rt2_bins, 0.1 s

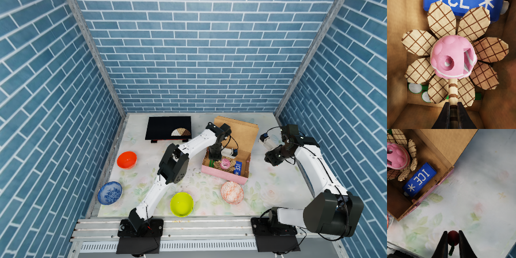R 268 -308 169, 27 14 -95, 50 -87 1, 14. L 326 -68 72, -3 -16 -99, -99 16 0, 11. Camera -135 77 889, 64 -2 -77, -1 -100 1

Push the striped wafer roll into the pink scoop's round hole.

0 128 128 128 128 128 128 236 127 128 128 128 128 128 246
